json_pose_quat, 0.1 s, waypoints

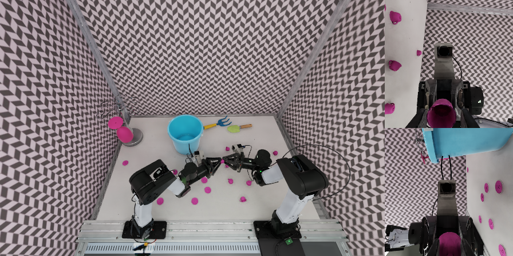R 294 -86 146, 21 98 -3, -8 -1 -100, 22. L 283 -57 149, 52 -86 -3, 8 1 100, 34. Camera -102 65 887, 64 2 -77, 0 -100 -2
{"right": {"position": [0.294, -0.086, 0.146], "rotation": [0.694, -0.711, 0.102, -0.049], "gripper": 0.022}, "left": {"position": [0.283, -0.057, 0.149], "rotation": [0.677, 0.684, 0.216, 0.163], "gripper": 0.034}}

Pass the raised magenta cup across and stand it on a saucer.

{"right": {"position": [0.294, -0.087, 0.147], "gripper": 0.015}, "left": {"position": [0.283, -0.056, 0.148], "rotation": [0.675, 0.685, 0.219, 0.164], "gripper": 0.032}}
